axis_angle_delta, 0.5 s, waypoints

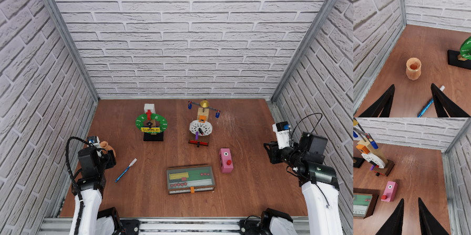R 269 -321 241, 76 15 -63, 20 -98 0, 28. L 275 386 144, 77 23 -59, 29 -96 0, 70. Camera -108 50 896, 62 0 -79, 0 -100 0

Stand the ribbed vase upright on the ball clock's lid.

right position: 0.0 0.0 0.0; rotation: -0.23 -0.97 0.07 0.1; gripper: 2.8
left position: 5.4 1.2 -3.3; rotation: -0.23 0.29 -0.93 0.9
